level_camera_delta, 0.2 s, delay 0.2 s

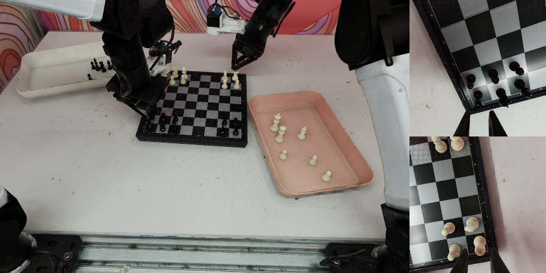R 81 411 608, -39 92 9, 26 1 96, 22. L -124 414 430, 4 99 11, 92 0 -40, 18. Camera 483, 0 75 66, 100 0 0

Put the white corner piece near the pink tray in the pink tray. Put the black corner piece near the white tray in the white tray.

R503515500500500500499 L499515501500500499499
